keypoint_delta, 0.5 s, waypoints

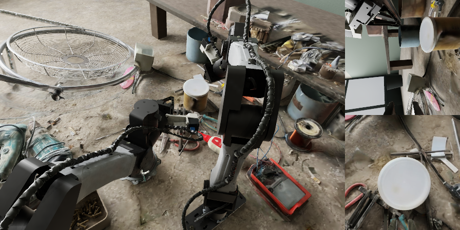R 127 503 639, -33 77 55, 87 3 49, 12. L -7 488 492, 36 17 92, -6 99 -16, 20. Camera 702, 0 74 67, 100 0 0

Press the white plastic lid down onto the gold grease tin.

R457516560558538462540537443 L434475445524503489526495490
